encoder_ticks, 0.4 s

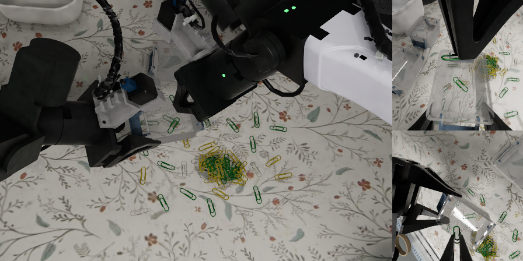R joints 39 98 78 -49 -24 6, 259 -9 130, -1 51 -86, 60 -68 -41, 7. L joints -32 85 35 5 34 28, 250 41 73, 21 -78 -59, -96 -27 1, 56. Camera 3 3 704, 36 -5 -93, -1 -100 5
2496,3168,2936,1486,1778,2114,7,1685,3018,2447,2105,2433,2367,56

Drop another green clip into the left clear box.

2479,3148,2927,1467,1818,2141,26,1685,3018,2447,2105,2433,2367,14
